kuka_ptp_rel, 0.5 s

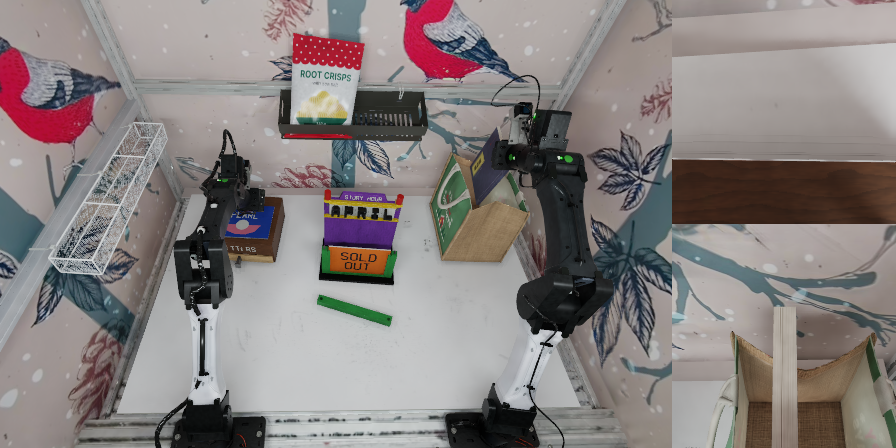R joints -8 117 136 -51 -5 -4, 557 -370 362, 84 -2 -54, -2 -100 0, 8. L joints 0 141 130 -43 3 4, 621 310 107, 57 -3 -82, -7 -100 -1, 80. Camera -128 72 919, 63 -3 -78, -2 -100 2

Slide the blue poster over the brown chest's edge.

R: PTP_REL {A1 0.48, A2 5.76, A3 0.21, A4 -1.17, A5 2.63, A6 -1.72}
R: GRIP(0.0)
L: PTP_REL {A1 0.09, A2 -4.35, A3 -7.53, A4 0.81, A5 1.41, A6 3.56}
L: GRIP(79.9)
